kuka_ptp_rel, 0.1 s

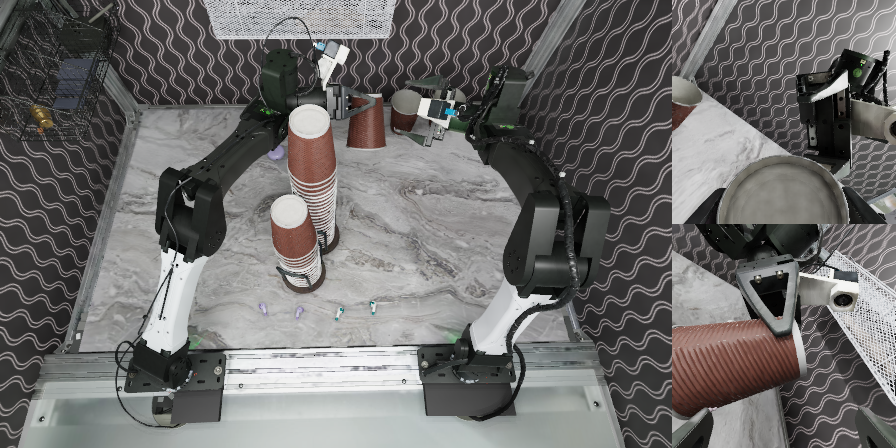R joints -3 107 82 3 -71 -63, 477 -183 276, 38 92 -13, 73 -21 65, 89. L joints -27 140 125 11 62 -36, 503 -105 272, 5 -100 -6, -76 -8 65, 65. Camera -46 -25 830, 43 -1 -90, -2 -100 0

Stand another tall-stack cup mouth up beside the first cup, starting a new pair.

R: PTP_REL {A1 0.46, A2 -1.16, A3 -0.84, A4 1.83, A5 1.03, A6 -4.66}
R: GRIP(90.0)
L: PTP_REL {A1 0.01, A2 0.03, A3 0.19, A4 -0.20, A5 0.04, A6 -10.77}
L: GRIP(63.1)
